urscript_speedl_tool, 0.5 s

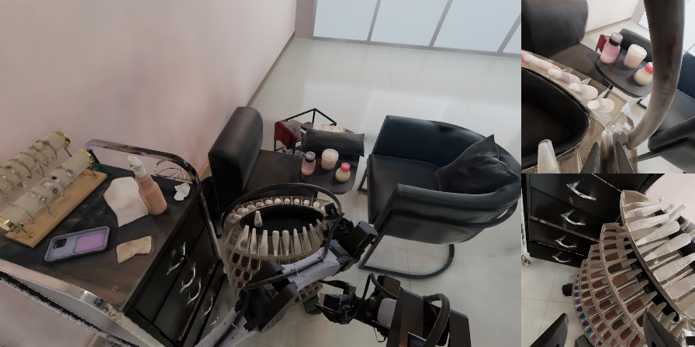R 166 806 284, -77 40 50, 30 -47 83, 63. L 239 767 526, -4 34 94, 93 -34 16, 12. Camera 1111, -1 71 70, 100 2 0

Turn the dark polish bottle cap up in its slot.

speedl(in_tool([0.000, 0.000, 0.000, 0.00, 0.00, 0.00]), a=5) # right
rq_move(79) # right
speedl(in_tool([-0.002, -0.003, 0.004, 0.01, 0.00, -0.01]), a=5) # left
rq_move(186) # left
